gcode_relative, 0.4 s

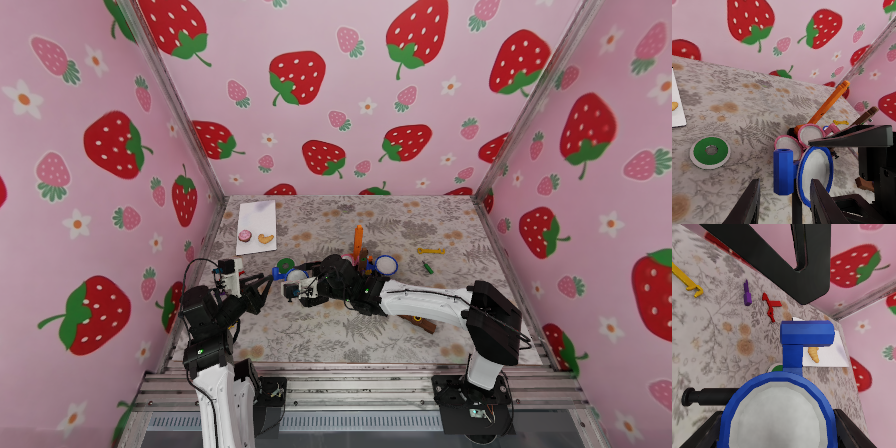R 246 172 187, 40 80 -45, 78 -3 63, 69. L 228 257 230, 82 -53 -23, -40 -81 43, 35. Camera -118 62 886, 63 0 -78, -1 -100 -1

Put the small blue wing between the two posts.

T1 G91 G1 X0.0 Y0.0 Z0.0 A0.0 B0.0 C0.0 S27.9
T2 G91 G1 X0.0 Y0.5 Z0.6 A0.0 B0.0 C0.0 S35.4
